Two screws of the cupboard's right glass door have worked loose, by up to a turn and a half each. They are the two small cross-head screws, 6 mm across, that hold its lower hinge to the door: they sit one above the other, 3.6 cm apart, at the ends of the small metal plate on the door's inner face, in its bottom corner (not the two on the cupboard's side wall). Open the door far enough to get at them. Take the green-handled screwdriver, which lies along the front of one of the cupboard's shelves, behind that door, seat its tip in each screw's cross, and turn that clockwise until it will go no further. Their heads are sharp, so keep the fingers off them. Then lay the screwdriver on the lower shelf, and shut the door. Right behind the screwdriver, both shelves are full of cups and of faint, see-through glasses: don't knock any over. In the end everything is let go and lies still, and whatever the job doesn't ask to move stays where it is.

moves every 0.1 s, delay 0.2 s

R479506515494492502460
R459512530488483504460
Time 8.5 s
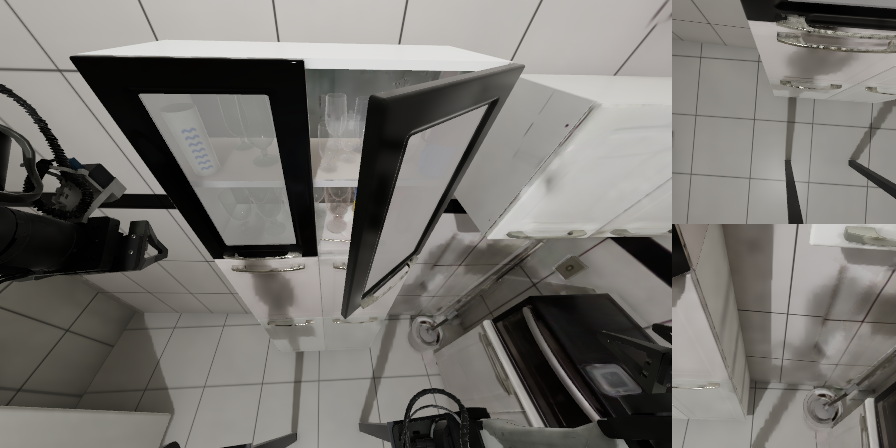C546 R626594278496557582599495509094 L420575300497588547599498512094

R439517539483477505460
R431515537480475504460
R428515525478476501460
R428516517477477500475
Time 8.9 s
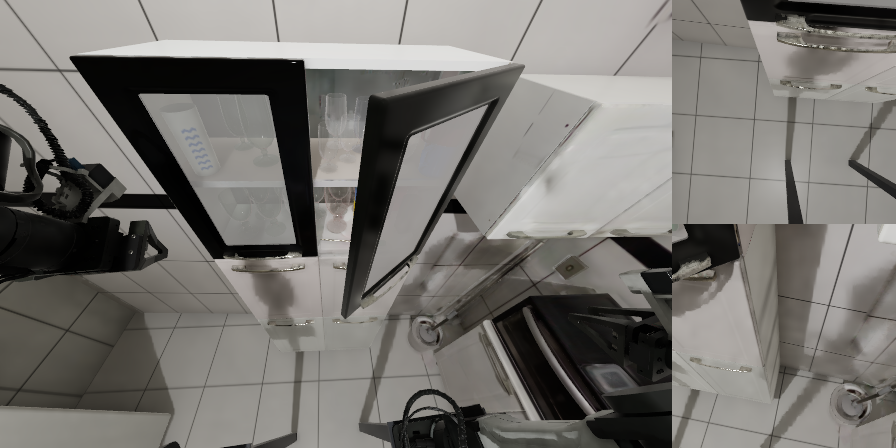C546 R614599289477565573596501529035 L420575300497588547599498512094

R426519506475477498493
R426519498475476495500
R428518487475474490500
R429518479475473486500
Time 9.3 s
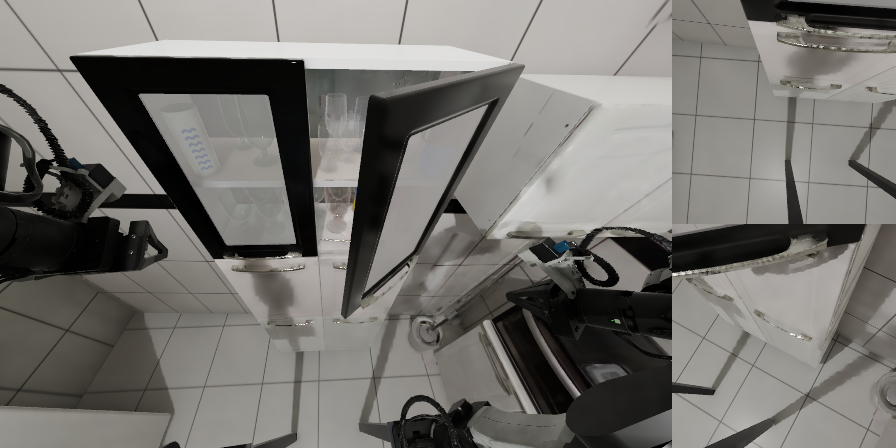C546 R589605297458578546581510557000 L420575300497588547599498512094

R434518469477471481500
R439518462479469477500
R450516456484468473500
R458513454488468471500
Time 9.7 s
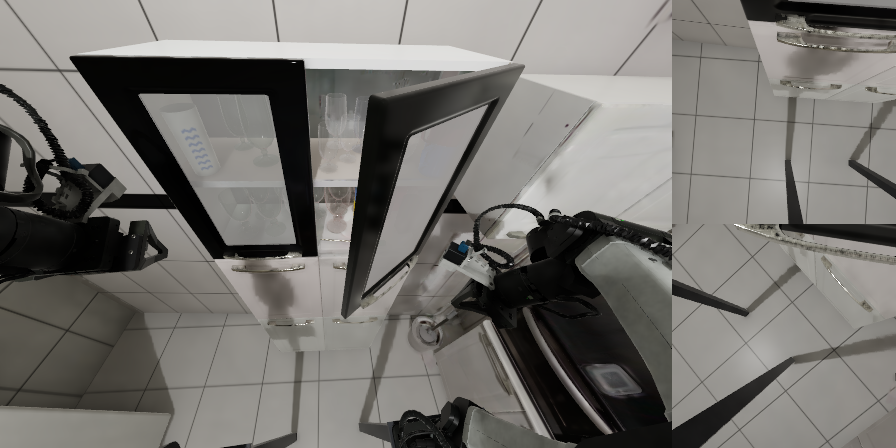C546 R563610294459591510555516582000 L420575300497588547599498512094

R468510455494468470500
R474507458499467470500
R478503466504467471500
R479501473509467472500
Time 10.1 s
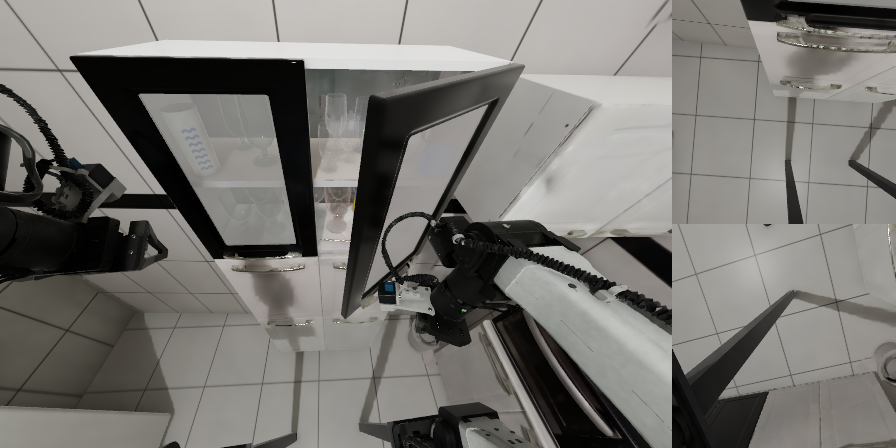C546 R544615282485598489516513598000 L420575300497588547599498512094

R471499488515470474500
R463498501520473476500
R452496520526482480500
R442493536532489487500
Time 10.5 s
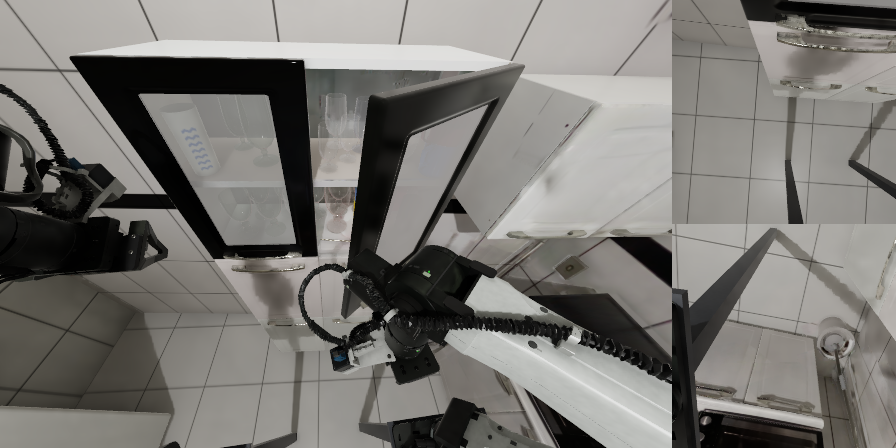C546 R530616272512599497473507596000 L420575300497588547599498512094

R438493550537499493500
R437495558539504497500
R444500567541510498500
R448503571543513498500
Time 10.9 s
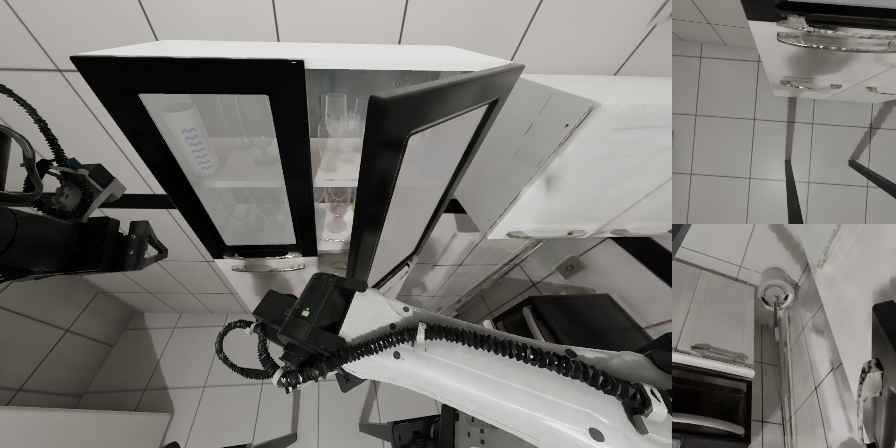C546 R512618279528593523456491590000 L420575300497588547599498512094

R464512574543516494500
R477518576542517490500
R503525569537517484500
R521528564532516479500
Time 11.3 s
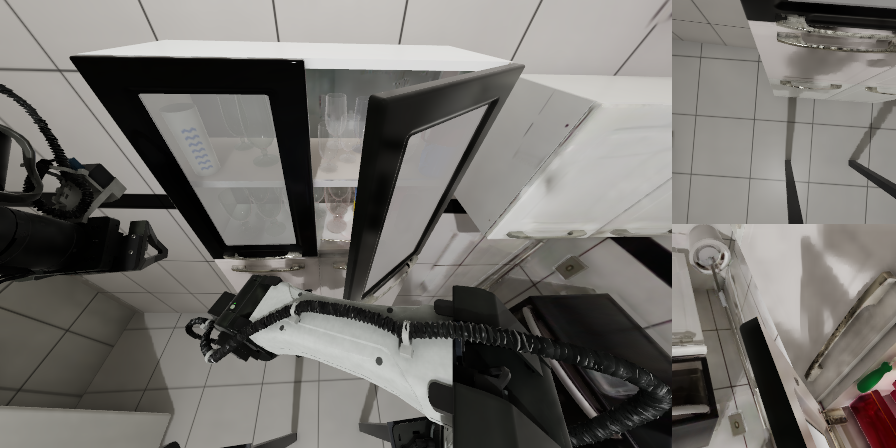C546 R497624297539579548464465586000 L420575300497588547599498512094

R540529551525513474500
R549529541519510470500
R537512526513505476500
R521497516510500484500
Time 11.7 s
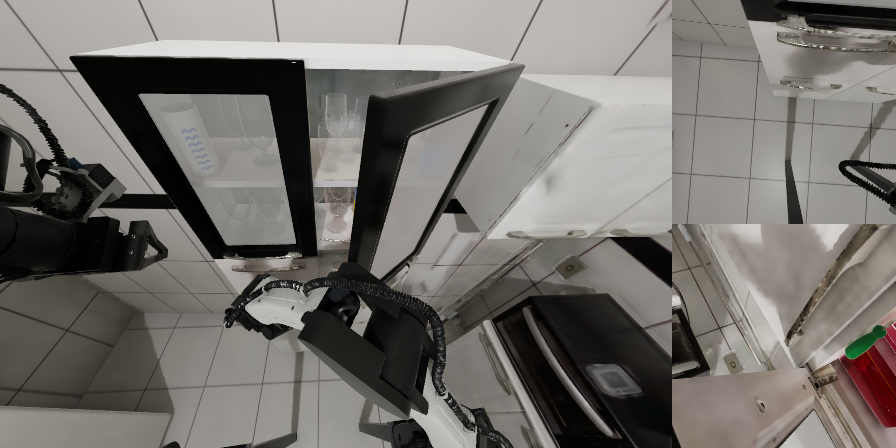C546 R504640314563555554470453583000 L420575300497588547599498512094

R506484509508497491500
R501482507506496493500
R501484505504496493500
R501485505503496493500
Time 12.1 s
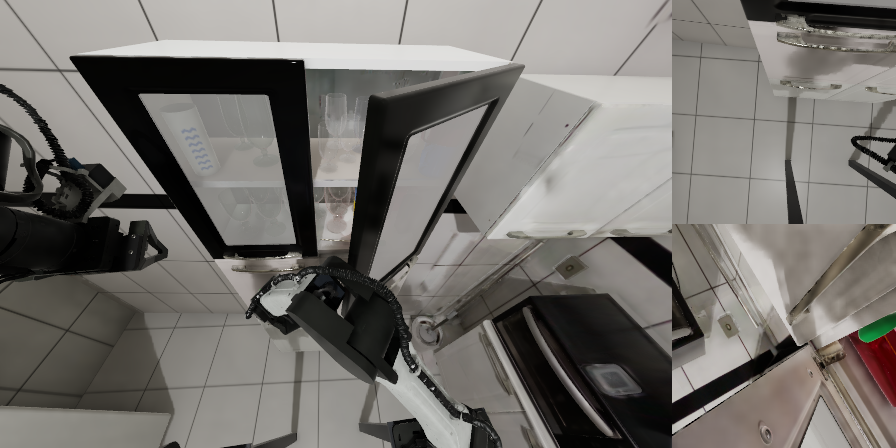C546 R511645318572544553469451582000 L420575300497588547599498512094

R500487504502497494500
R500491502501498496500
R500495501501498497500
hold
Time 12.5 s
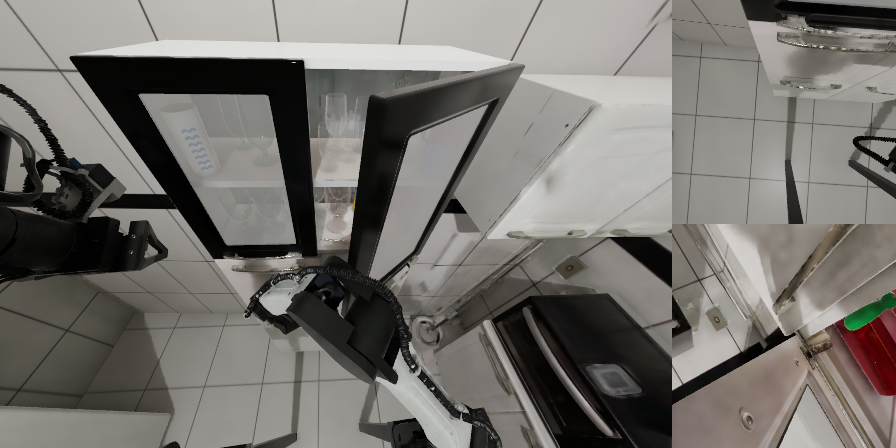C546 R512642319573539556466450579000 L420575300497588547599498512094

hold
R501502498
R501503498
R501503499
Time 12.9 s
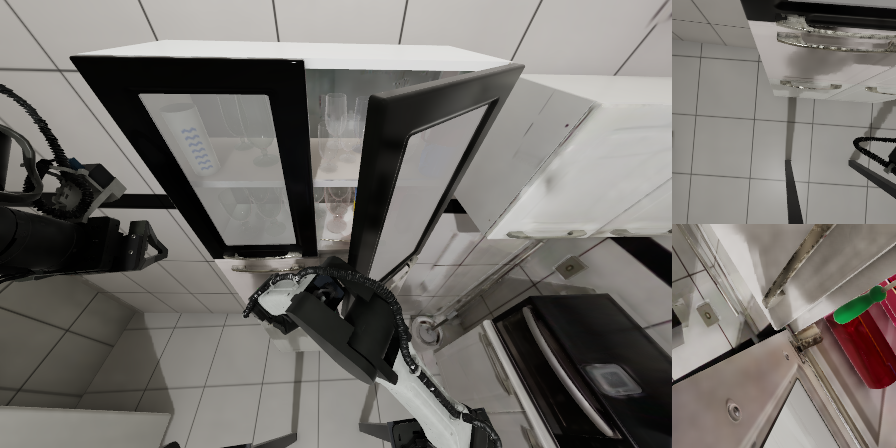C546 R511640319573537558463450578000 L420575300497588547599498512094

R501502499
R502503499
R502503499
R502503499
R501502499
R501502499
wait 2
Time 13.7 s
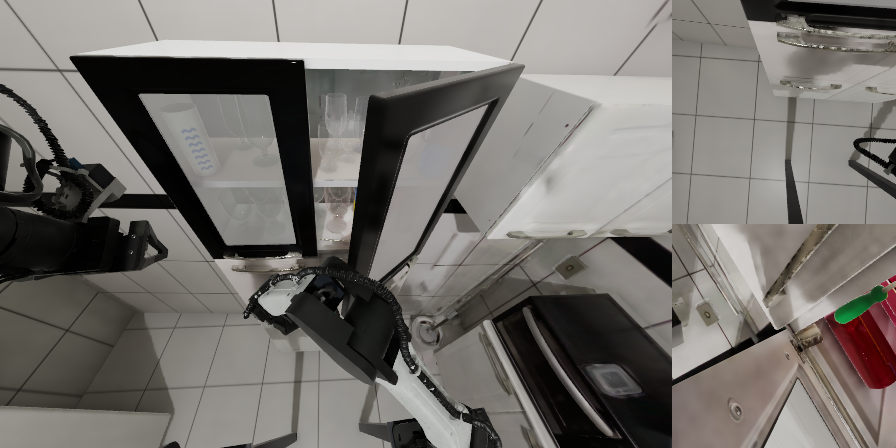C546 R512641319573537558463450578000 L420575300497588547599498512094

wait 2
R503502495500503502500
R508502491500506502500
R511502487500507503500
R513501485500508502500
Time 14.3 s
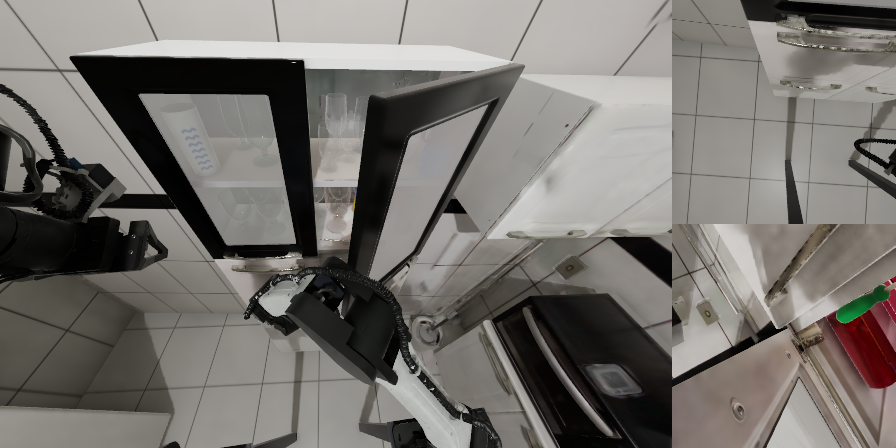C546 R512641319573537557464450579000 L420575300497588547599498512094

R514499483500509502500
R515497482501510503500
R518495479502511504500
R520494477503513504500
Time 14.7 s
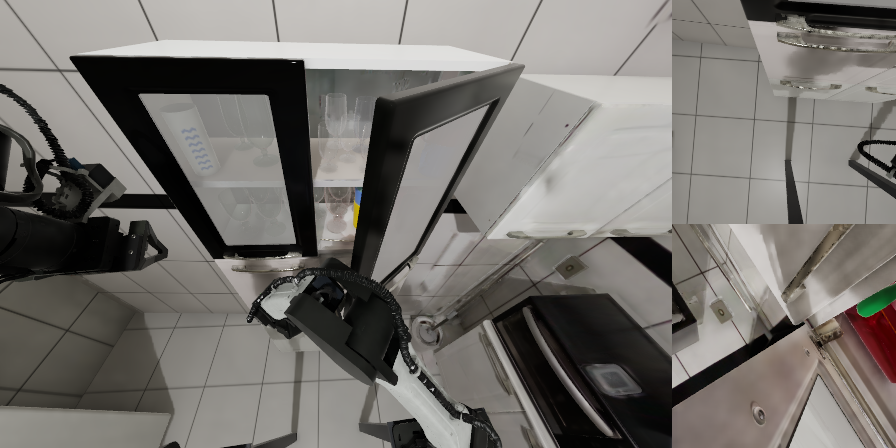C546 R515643316575537554469447579000 L420575300497588547599498512094

R524491475506515506500
R526488476509517507500
R531486474511518507500
R534485473512518507500
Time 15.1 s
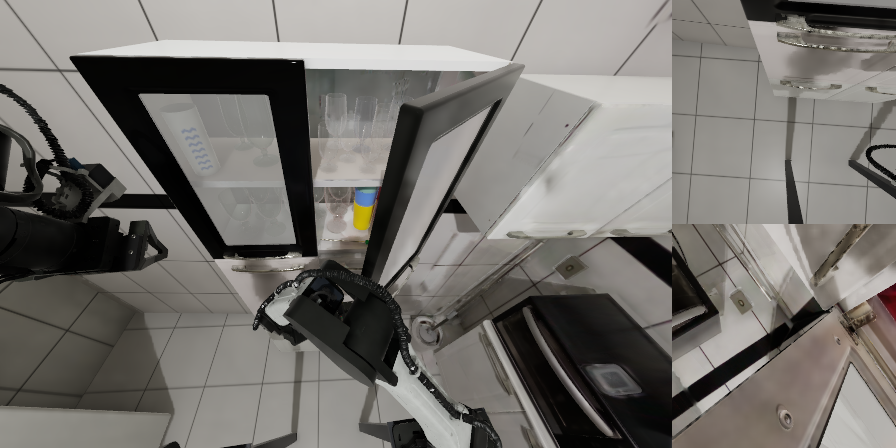C546 R521645310579537549477443579000 L420575300497588547599498512094

R536485472511515504500
R536486473509512501500
R536488476506508499500
R537489479504506498500
